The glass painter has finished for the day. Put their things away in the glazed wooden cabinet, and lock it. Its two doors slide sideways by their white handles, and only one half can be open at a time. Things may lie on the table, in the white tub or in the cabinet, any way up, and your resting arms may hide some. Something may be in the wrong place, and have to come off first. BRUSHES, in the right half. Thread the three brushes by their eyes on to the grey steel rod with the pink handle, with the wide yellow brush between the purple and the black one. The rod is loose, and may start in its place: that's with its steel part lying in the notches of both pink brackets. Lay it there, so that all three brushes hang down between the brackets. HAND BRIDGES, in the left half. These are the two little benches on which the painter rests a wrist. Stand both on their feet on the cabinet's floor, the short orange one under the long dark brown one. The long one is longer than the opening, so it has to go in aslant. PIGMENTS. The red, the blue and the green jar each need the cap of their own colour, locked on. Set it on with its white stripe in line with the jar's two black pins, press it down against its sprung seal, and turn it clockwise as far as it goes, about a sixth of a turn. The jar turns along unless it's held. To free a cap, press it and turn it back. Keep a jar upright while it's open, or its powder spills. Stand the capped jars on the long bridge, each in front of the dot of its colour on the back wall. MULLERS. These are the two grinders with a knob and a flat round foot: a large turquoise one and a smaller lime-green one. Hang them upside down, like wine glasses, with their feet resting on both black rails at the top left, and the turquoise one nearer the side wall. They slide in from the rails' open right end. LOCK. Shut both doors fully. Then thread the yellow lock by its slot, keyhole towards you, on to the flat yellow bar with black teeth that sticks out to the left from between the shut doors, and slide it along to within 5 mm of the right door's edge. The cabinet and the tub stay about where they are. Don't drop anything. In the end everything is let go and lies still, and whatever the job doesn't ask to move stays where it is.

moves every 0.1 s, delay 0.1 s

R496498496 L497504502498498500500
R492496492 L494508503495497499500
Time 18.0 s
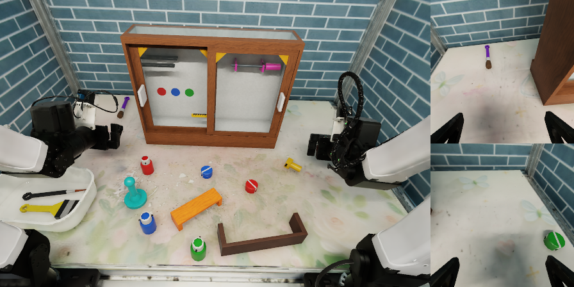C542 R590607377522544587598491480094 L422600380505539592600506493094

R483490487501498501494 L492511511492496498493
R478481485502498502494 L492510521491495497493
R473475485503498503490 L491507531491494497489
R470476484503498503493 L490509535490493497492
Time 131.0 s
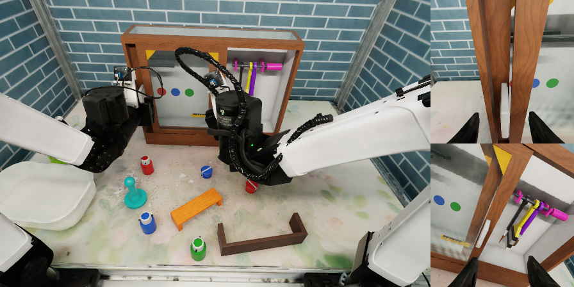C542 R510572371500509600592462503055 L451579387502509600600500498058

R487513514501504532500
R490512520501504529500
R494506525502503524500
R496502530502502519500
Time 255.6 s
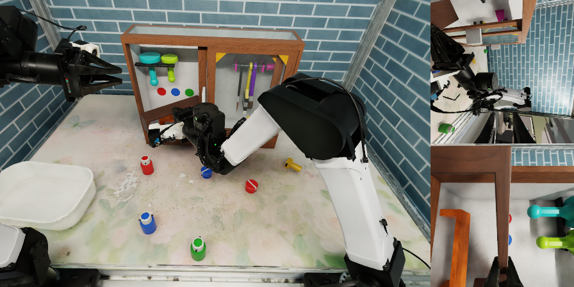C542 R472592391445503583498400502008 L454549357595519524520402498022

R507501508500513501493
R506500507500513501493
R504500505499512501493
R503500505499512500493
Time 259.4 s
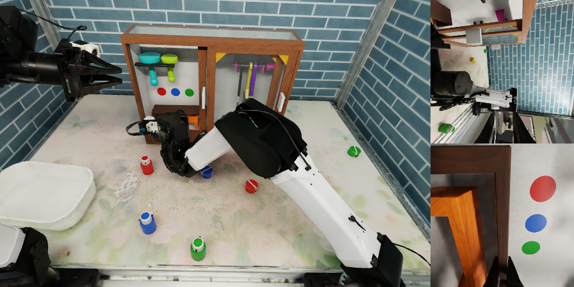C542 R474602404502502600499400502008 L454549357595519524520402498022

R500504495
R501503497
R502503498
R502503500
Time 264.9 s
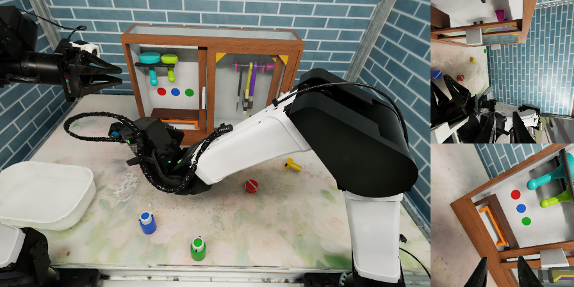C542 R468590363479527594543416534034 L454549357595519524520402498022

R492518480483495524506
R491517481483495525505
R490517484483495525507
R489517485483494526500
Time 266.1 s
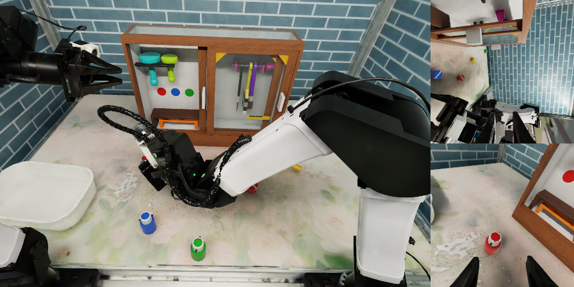C542 R461600351441538571569477569051 L454549357595519524520402498022

R494525503492499512506
R495522503493499511506
R495518503494499511500
R497516504495500509500
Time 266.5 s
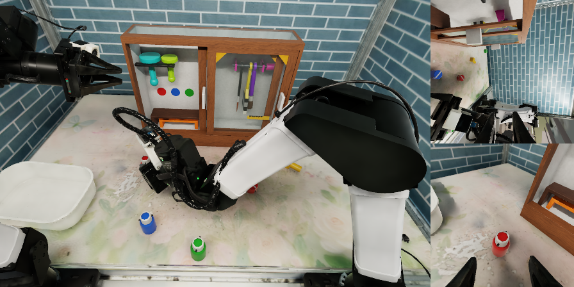C542 R460604351436536568569490571057 L454549357595519524520402498022

R497517504496500507500
R498518504496500506500
R499517504497500505500
R500517504497501503500
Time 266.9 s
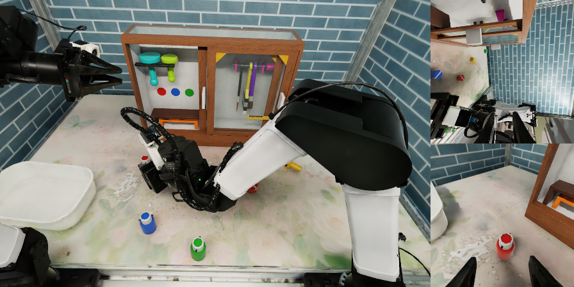C542 R459605352432534565569496573057 L454549357595519524520402498022

R501515503498501502500
R500514503
R501514503
R501515503
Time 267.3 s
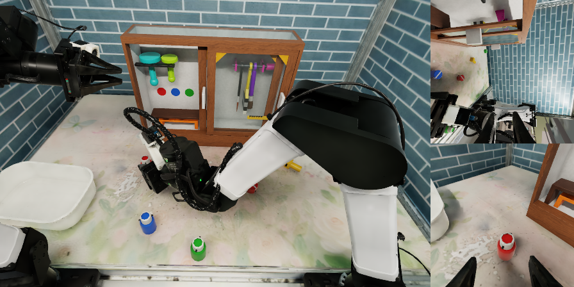C542 R459606352431534565568498573057 L454549357595519524520402498022

R502513503
R502507502
hold
R499498501
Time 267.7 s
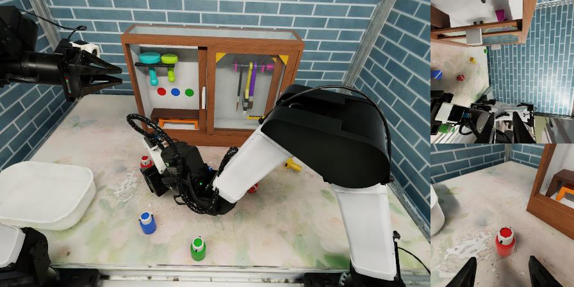C542 R459610352432535565569499573057 L454549357595519524520402498022

hold
hold
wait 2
R499503502
R498505504
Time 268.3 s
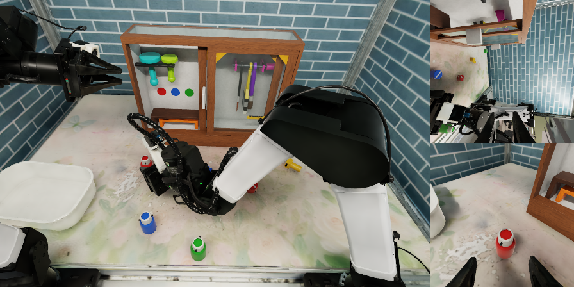C542 R459609352432534565569500572057 L454549357595519524520402498022

R494509508501499501500
R490510512
R485511516502498503500
R482507516503497503500
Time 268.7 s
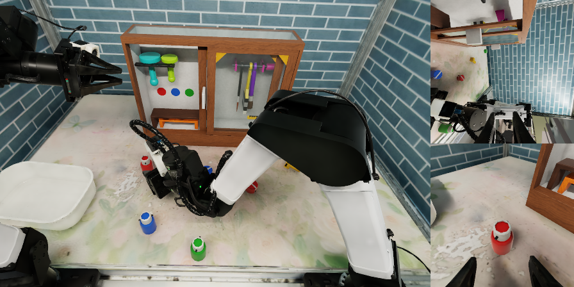C542 R459616355433536565569499572057 L454549357595519524520402498022

R483501513503497504500
R485499510503497503500
R485498509503497503500
R486498508503497502500
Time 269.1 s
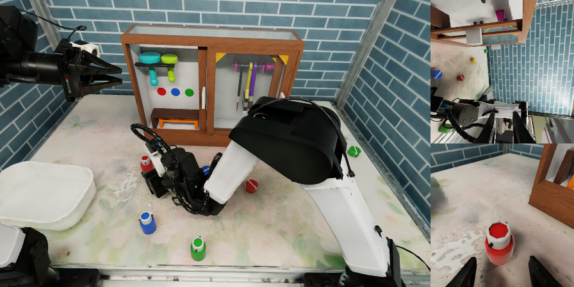C542 R456621358432535564569501573057 L454549357595519524520402498022

R488499508503498502500
R491497505503498501500
R491496505503498501500
R490496506503498501500
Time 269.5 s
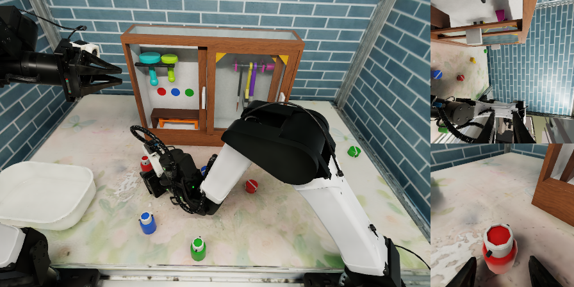C542 R454623360431535564568501573057 L454549357595519524520402498022

R489497507503498502500
R491497506503499501500
R492496504
R492494503503499501500
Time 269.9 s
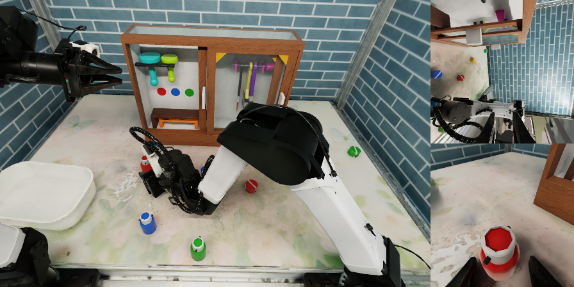C542 R453625361431535564568501573057 L454549357595519524520402498022

R493492504503499501500
R494493503
R494493502
R494493502
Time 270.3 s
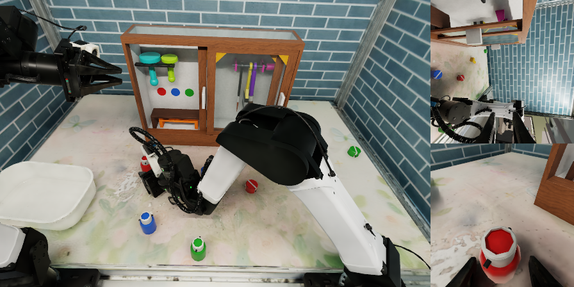C542 R453625361431534564568501573057 L454549357595519524520402498022

R494493502
R495494502
R497496501
hold
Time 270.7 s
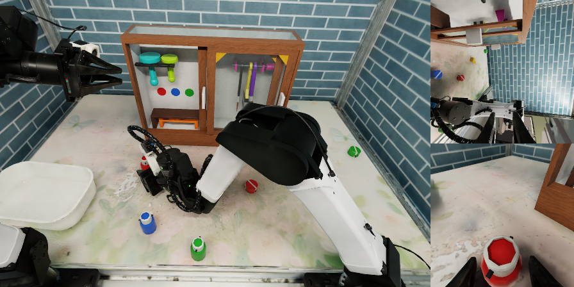C542 R452623362430533564568500574057 L454549357595519524520402498022

R500500500500499500460
R500500499500499500460
R500500499499500500461
R500500500499500500467
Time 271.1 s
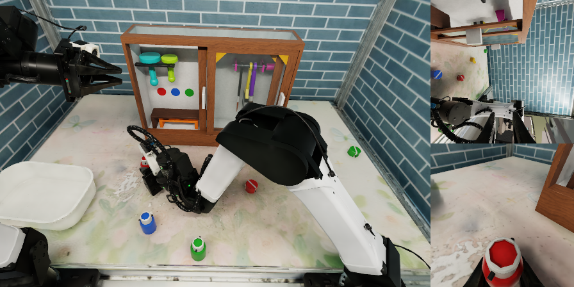C542 R451623362430532564567499574034 L454549357595519524520402498022

R500500500499500500467
R500500500499500500467
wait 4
R500496500
R500492500
R500483500 L501500500
R501473500 L502500500501500501500
R505462500500501501490 L507503499504502502500
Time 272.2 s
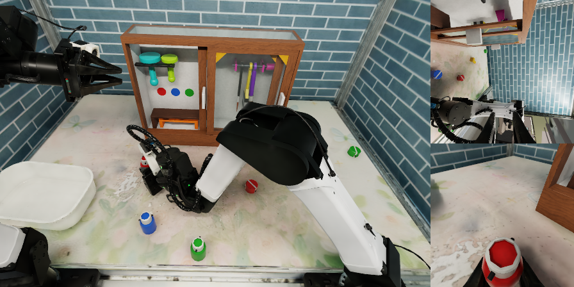C542 R451623362430534563567499574034 L454549357595519524520402498022

R508451501501502502490 L512506498507503503500
R521450500502506503490 L520510496512505505505
R534457500501508502490 L527511494516507506505
R545473499500511501490 L529509494520507507506
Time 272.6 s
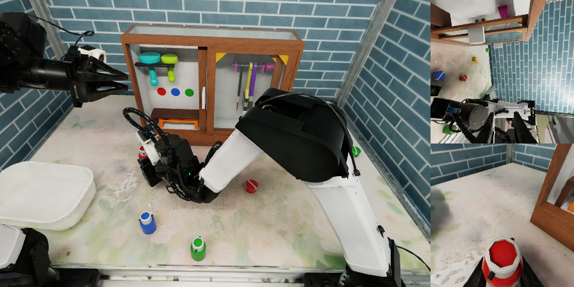C542 R453612361430533563567500574034 L457554357595520522522403494025

R551484502500514501490 L527508497522507507500
R551489503501515501490 L525508499522506507500
R551488503502515502490 L524509500522506507500
R550483504503515504490 L524510499522506507500
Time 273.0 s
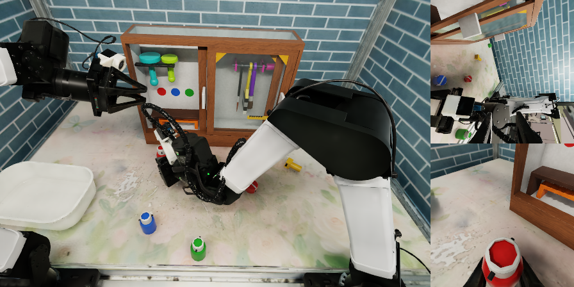C542 R467611359438538569574499568034 L466559354596523516526406479029

R550478505504516506490 L524510499523506506500
R538477505505513507490 L517505500520504505500
R538479505505513507490 L517506501520504505507
R542481504505514506490 L519507501521505505507
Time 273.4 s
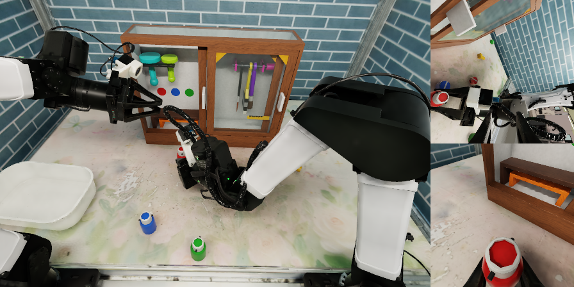C542 R481610359446538575581498559034 L473564353596526513529411465031

R550483503505515505490 L524512499522506506500
R540482504505513505490 L519510501519505505500
R539481505505513506490 L518512503519504505500
R542483505505514505490 L520515504519504505500
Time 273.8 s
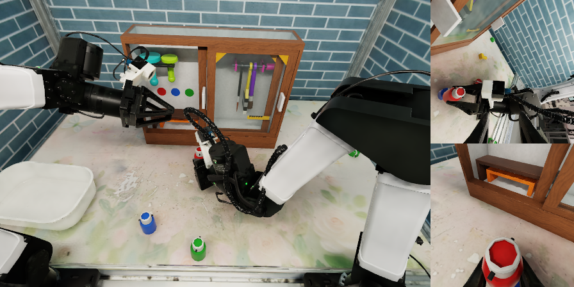C542 R493610359454538580586498551034 L479568351595529510530419450036

R550485503504515505490 L524520501520506505500
R541486503504513504490 L519515502517505504500
R541486504505513505490 L519514504518504504507
R543487504505513504490 L520514504520505504507
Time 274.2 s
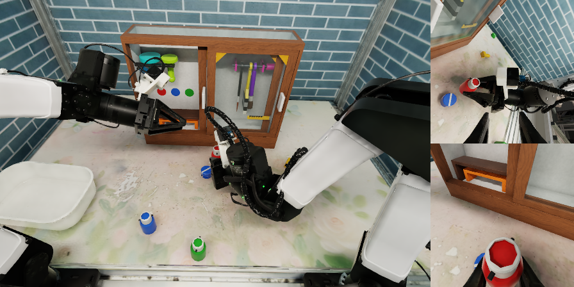C542 R505609359462537585591498542034 L485575350594532508530426440037

R551489503504515504490 L525518502521506505500
R541487503504513504490 L519514503518505504500
R540487504505513504490 L519514504519504504500
R542489504504513503490 L520515504520505504500
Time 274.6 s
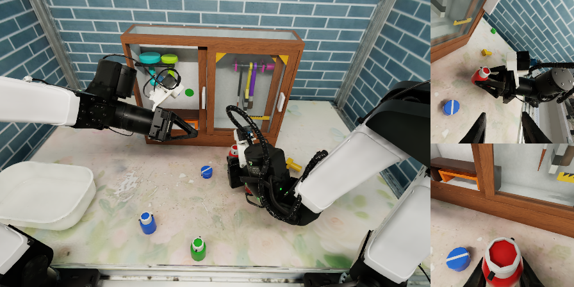C542 R517608360471536588595498532034 L491581349593535506529436429042

R551492504504514502490 L525520502521506504500
R541491503504512502490 L520516502518505503500
R540492503504512502490 L520515503518504503507
R541492504504511502490 L521515504520505503507
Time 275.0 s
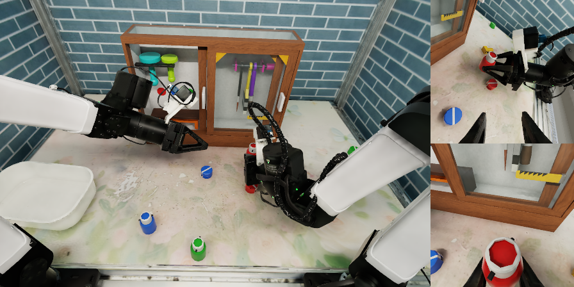C542 R529608361480536591598499522034 L497588347592539504527446420044

R550492506504513502490 L526519503521506504500
R538492504504510502490 L520516503518505503500
R534492505504508502490 L520516504519504503500
R534493506504508501490 L521516504520505503500
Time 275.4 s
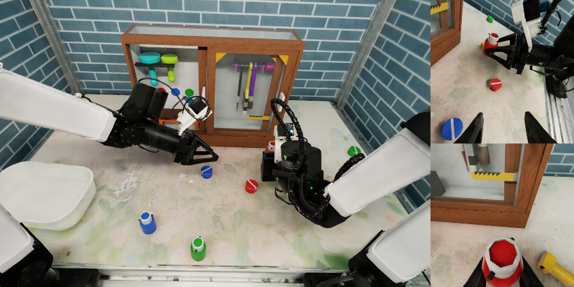C542 R543607363492535593600500508034 L503595346590543503523457413049

R543493509504509500490 L526521502521506503500
R532492506504507500490 L521516503518505502500
R530491508504506500490 L521514505519504502507
R530491511504506500490 L522514506520504502507
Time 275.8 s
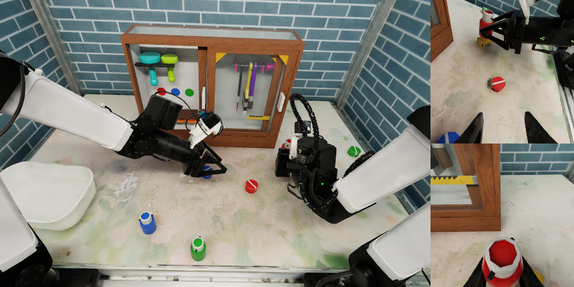C542 R555608366502535594600500498034 L509603345588547503519469407050

R538491516504508500490 L526519504521506502500
R528491514504505499490 L522513505518505501500
R522491520504504499490 L520507508517504500500
R521490525504503499490 L521501511518503498500
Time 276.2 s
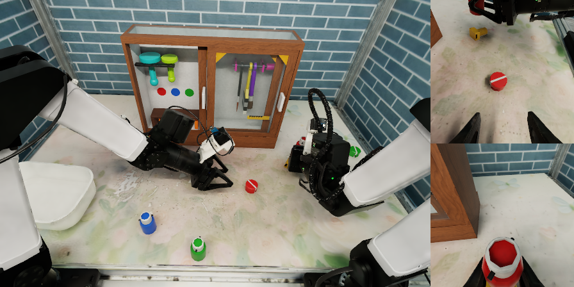C542 R567608370511536593599500488034 L513613343586552502515480403055

R524490528505505499490 L523501510517504498500
R520489522505504499490 L520500508515503498500
R513491519504502499490 L517497509513502498500
R510490517504501499490 L515493509512501497500
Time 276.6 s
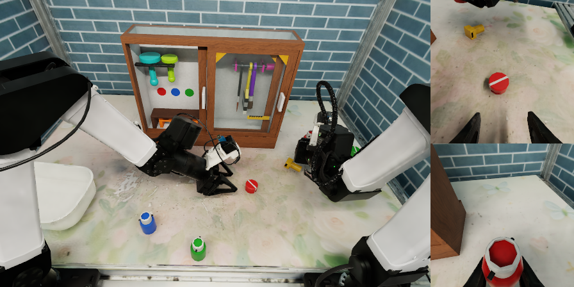C542 R574608377516536592598500483034 L516617343585553503511489401055

R510491518504502499490 L514493509510501497500
R509493515503502499490 L513494508509501497500
R508495512502502498490 L513493508509501497500
R506495508502501498490 L512492507508501497500
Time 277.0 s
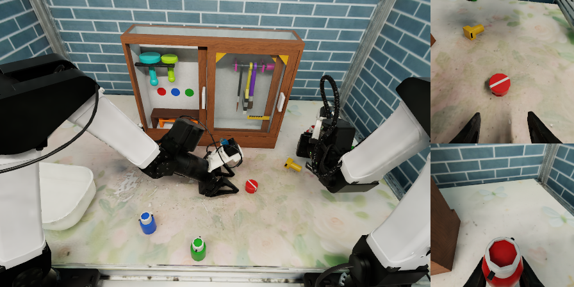C542 R577607382518534592598501481034 L517618343584553505510492401055

R505496508 L512490507508501497500
R505497507 L511489507507501497500
R505497509501501499490 L511489507507500497500
R505497509 L510490507506500497500
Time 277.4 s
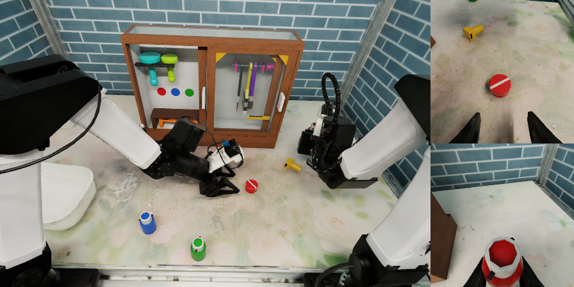C542 R579606384519533592598501480034 L518619343584553505510494401055

R503498506 L510491506506500497500
R503499503 L509492506505500497500
R502499501 L505495504503500498500
R502499501 L502497502
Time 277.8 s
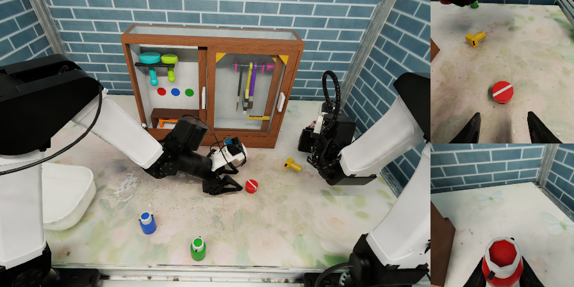C542 R579606386519533592598501480034 L520617344585552507509498400055

R501498501
R502498501
R501498501
R501498501
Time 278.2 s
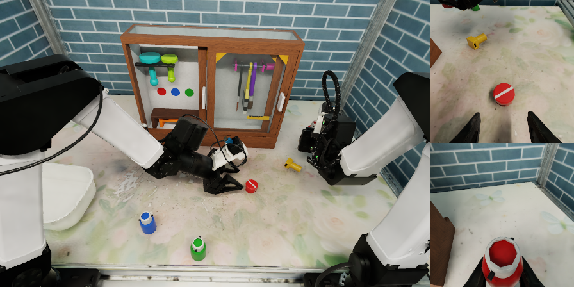C542 R579606386519533592598501480034 L520616345586551508509499400055

R501498501
R501498501
R500498500
hold
